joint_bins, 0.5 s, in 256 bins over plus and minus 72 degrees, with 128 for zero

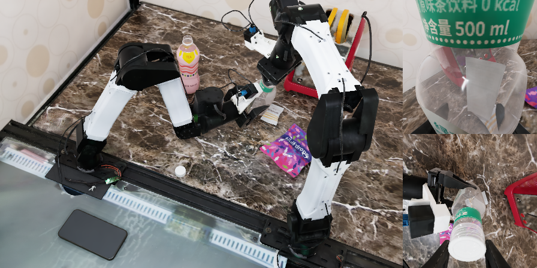R joints 34 95 99 -74 0 -33, 308 -103 224, 28 19 -94, 89 -42 18, 40. L joints -54 124 45 76 -17 18, 344 -71 92, 81 -58 -5, -57 -75 -33, 58. Camera -448 -230 929, 57 25 -79, 39 -92 0

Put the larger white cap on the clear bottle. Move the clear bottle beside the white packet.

128 128 128 128 127 228 95 128 128 128 128 128 128 48
